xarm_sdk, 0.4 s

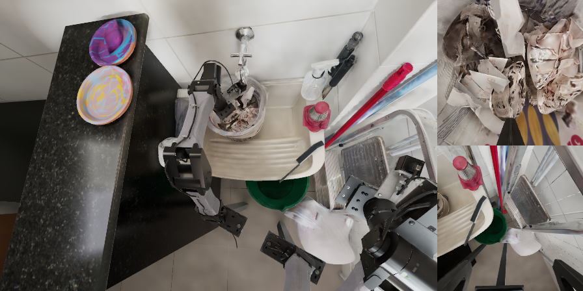R 269 -192 511, 47 -1 -88, 1 -100 1, 92. L 382 294 298, 19 -3 -98, -44 -90 -6, 0. Camera 156 3 1080, 10 31 -95, 46 -86 -23
right.set_servo_cartesian([268.7, -191.5, 511.4, 179.0, -28.0, 0.9])
right.set_gripper_position(850)
left.set_servo_cartesian([382.3, 294.4, 298.4, -176.6, -10.3, -26.8])
left.set_gripper_position(0)

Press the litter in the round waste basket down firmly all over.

right.set_servo_cartesian([268.6, -191.5, 511.6, 179.0, -28.0, 0.9])
left.set_servo_cartesian([386.6, 294.8, 292.1, -177.0, -10.9, -27.1])
